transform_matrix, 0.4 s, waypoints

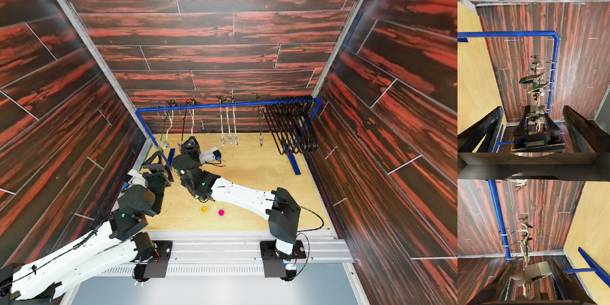R 355 87 351, 100 8 -3, -3 -1 -100, 54. L 268 197 346, 100 8 3, -3 -2 100, 90. Camera -47 -63 796, 62 0 -79, -1 -100 0
right matrix: 0.082 -0.034 0.996 0.355 -0.997 -0.011 0.081 0.087 0.008 -0.999 -0.035 0.351; gripper: 0.054
left matrix: -0.084 -0.033 0.996 0.268 0.996 -0.018 0.083 0.197 0.015 0.999 0.034 0.346; gripper: 0.090

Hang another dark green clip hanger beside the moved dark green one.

right matrix: 0.050 -0.028 0.998 0.362 -0.999 0.004 0.050 0.025 -0.006 -1.000 -0.028 0.357; gripper: 0.042
left matrix: -0.087 -0.044 0.995 0.274 0.996 -0.002 0.087 0.132 -0.002 0.999 0.044 0.353
